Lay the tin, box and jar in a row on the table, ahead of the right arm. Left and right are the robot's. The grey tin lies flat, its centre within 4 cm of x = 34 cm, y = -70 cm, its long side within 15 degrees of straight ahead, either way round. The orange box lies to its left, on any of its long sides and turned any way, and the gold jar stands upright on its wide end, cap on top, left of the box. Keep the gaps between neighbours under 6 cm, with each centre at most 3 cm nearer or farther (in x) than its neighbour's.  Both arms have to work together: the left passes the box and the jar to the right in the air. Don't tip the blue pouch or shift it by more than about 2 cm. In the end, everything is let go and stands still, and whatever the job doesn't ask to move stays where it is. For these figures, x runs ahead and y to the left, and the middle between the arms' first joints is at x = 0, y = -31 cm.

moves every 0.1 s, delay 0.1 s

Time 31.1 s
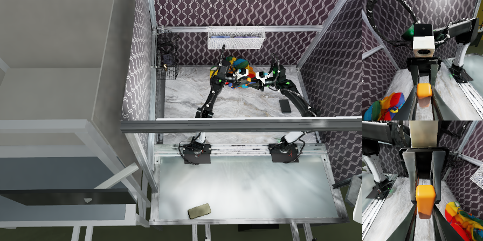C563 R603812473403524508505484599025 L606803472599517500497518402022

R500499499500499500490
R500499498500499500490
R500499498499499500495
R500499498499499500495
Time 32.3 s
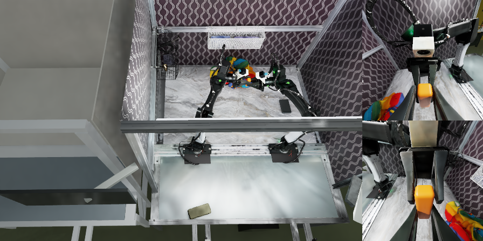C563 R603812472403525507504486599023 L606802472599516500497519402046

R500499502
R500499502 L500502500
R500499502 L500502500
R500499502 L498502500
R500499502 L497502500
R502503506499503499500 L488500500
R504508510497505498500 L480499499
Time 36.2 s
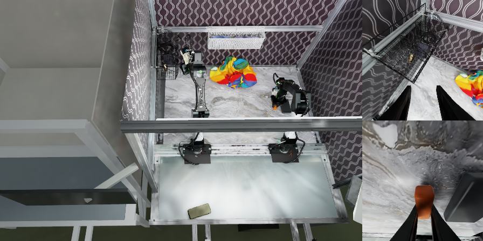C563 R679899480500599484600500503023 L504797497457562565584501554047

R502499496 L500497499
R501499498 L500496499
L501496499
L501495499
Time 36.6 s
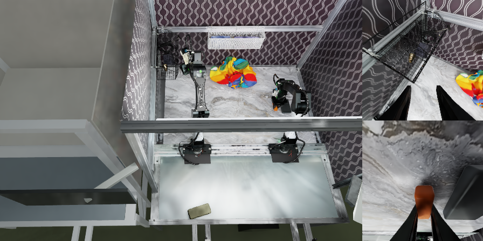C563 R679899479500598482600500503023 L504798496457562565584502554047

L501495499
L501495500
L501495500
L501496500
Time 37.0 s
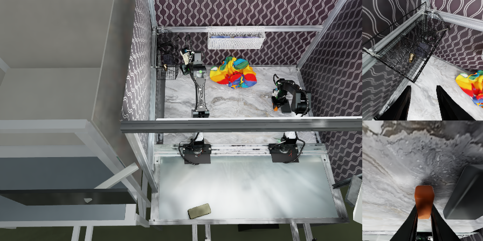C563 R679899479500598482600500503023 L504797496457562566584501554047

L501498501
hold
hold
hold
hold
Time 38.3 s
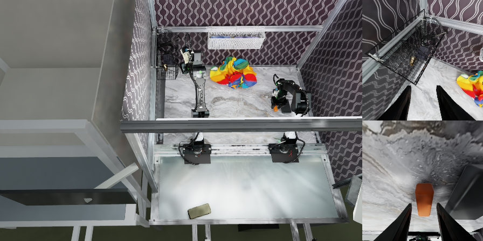C563 R679899479500598482600500503048 L501795498456559568586507550047

R500474502 L479515538488521520500
R500459503 L478513537488523522500
R500447502 L478509537489524524500
R500451499 L477508536490523524500
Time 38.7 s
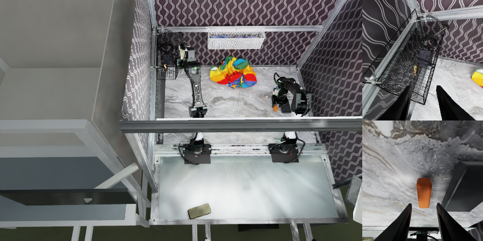C563 R679893480500598481600500502048 L494799506456559568590527535047

R500461496 L476508534490523524500
R500478493 L476514530490519520500
R500488494 L477518526490515515500
R500492497 L480525520491510509500
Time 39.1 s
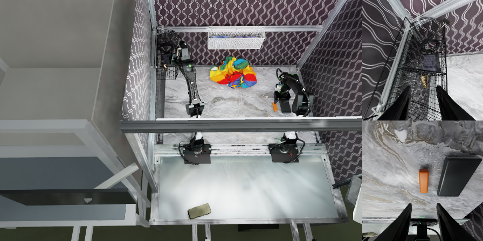C563 R679883479500598481600500502048 L484802515456556570586550513047

R500493500 L481529516491505504500
R500493502 L482534512491502500500
R500493503 L481535511492500498500
R500494503 L482537510492499497500
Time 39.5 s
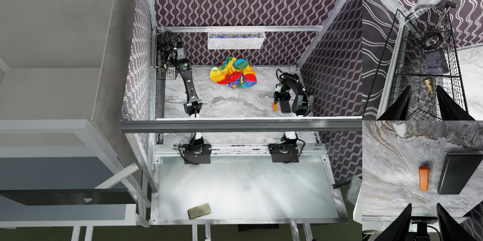C563 R679882479500598481600500502048 L478809518455560567584554508047

R500496502 L483538509492499496500
R500498500 L486537510492500496500
L488537510492500496500
L491534509493500496500
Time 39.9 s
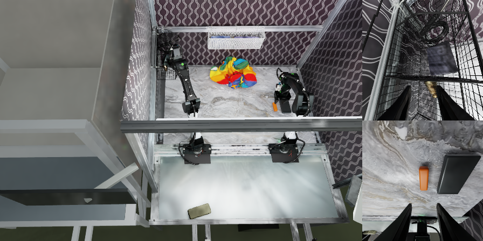C563 R679881479500598481600500502048 L473817519455564561585553507047

L494528506494500496500
L495524505495500496500
L495526505494500496500
L494528505494500496500
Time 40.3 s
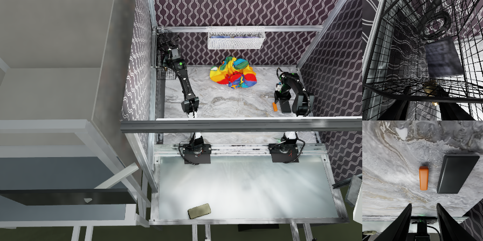C563 R679881479500598482600500502048 L472821521455567560585552506047

L495528503493500496500
L496525501494500496500
L497525502494501496500
L498522501494501496500
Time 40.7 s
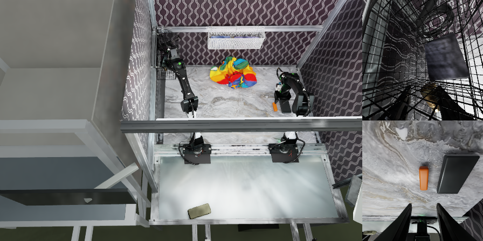C563 R679881479500598482600500502048 L471823521455568558586552505047

L499522502494501496500
L499520501495501497500
L500519501496501497500
L500517501496501497500
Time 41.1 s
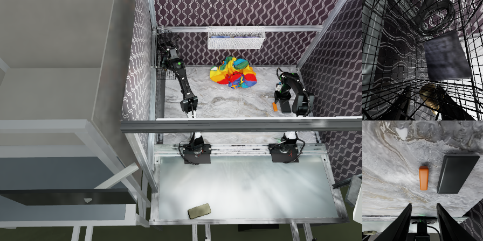C563 R679881479500598482600500502048 L470827521456571555586551503047

L501506501
hold
L500504500
L500504500
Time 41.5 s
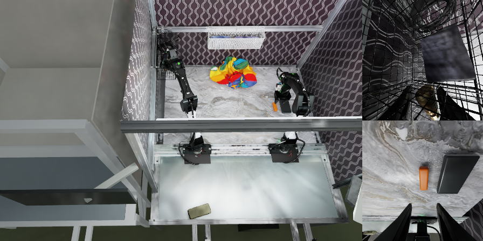C563 R679881479500598482600500502048 L470827522457571555586550503047

L500504500
L500504500
L500504500
L500504500
L500503500
L500504500
L500503500
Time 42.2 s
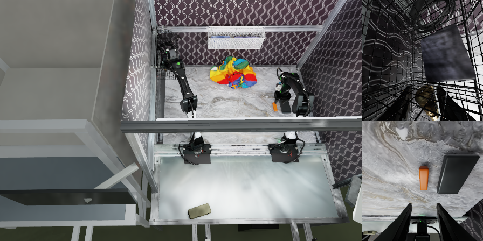C563 R679881479500598482600500502048 L470828522457572555587550503047

L500502500
hold
hold
hold
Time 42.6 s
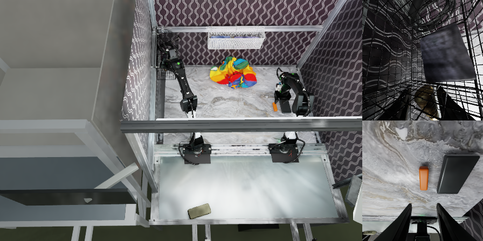C563 R679881479500598482600500502048 L470828522458572555587549502047

hold
L500501500500500500495
L500500500500500500495
L500501500500500500492
L500501500500500500492
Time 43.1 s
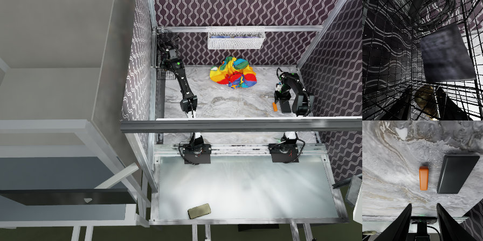C563 R679881479500598482600500502048 L470828522458572555587549502041

L501500500500500500492
L500500500500500500492
L501499500500500500495
L501499500500500500495
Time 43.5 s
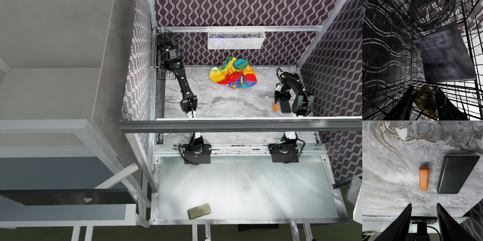C563 R679881479500598482600500502048 L470829522458572555587549502038

L501499500500500500506
hold
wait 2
L501497500
L501496499501500500500
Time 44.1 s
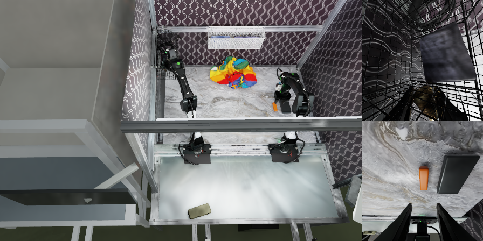C563 R679881479500598482600500502048 L470828522458572555587549502038

L503491498502500501500
L505486498504501501500
L506480497505501502500
L507475495506501502500
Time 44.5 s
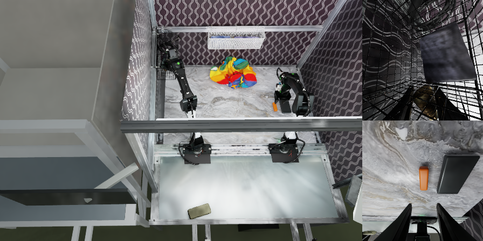C563 R679881479500598482600500502048 L470829522458572555587549502038

L509468494508501503500
L512461493509502503500
L517450492512503504500
L521441491514503505500
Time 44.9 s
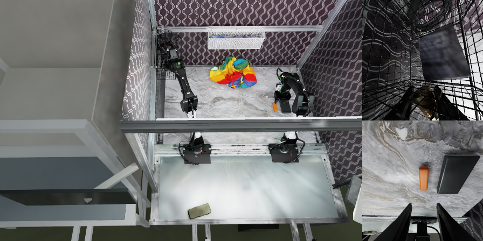C563 R679881479500598482600500502048 L472827521458572556587549502038

L526435489516504505500
L528431488517505506500
L535433489517506505500
L540439493517508505500
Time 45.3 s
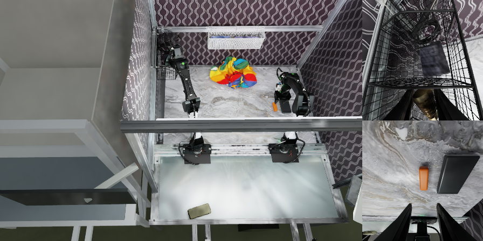C563 R679881479500598482600500502048 L480813519459564565585552502038

L554457503514510499500
L566473512512512494500
L572496519509511484500
L574513522506509475500
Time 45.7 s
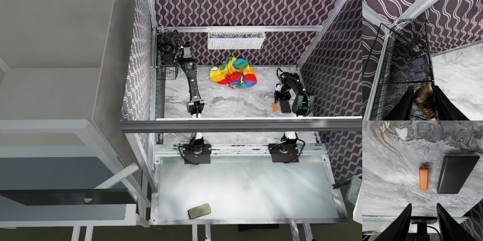C563 R679881479500598482600500502048 L500809523470562573587548495038

L573526519502505467500
L574528517500503463500
L577533514496501461500
L581539512492500460500
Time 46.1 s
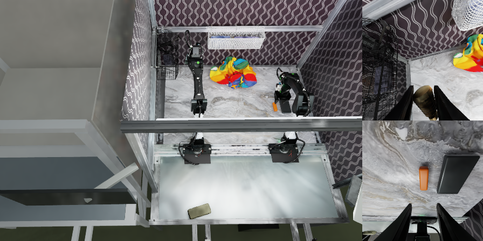C563 R679881479500598482600500502048 L523821527496571570598518488038

R498500501501499500500 L582544506487498460500
R495499503503498499500 L583546501483497460500
R480497510511493499500 L582545494480495461500
R465493517520488499500 L582542488477494462500
